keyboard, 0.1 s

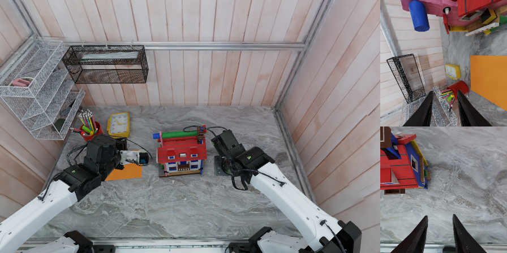R 128 678 376, -2 87 49, 100 1 3, 42. L -246 647 444, 11 50 86, -11 86 -49, 44. Camera 877, 0 77 64, 100 0 0

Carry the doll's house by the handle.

L> a7 f4 w1 k3 q2 l2
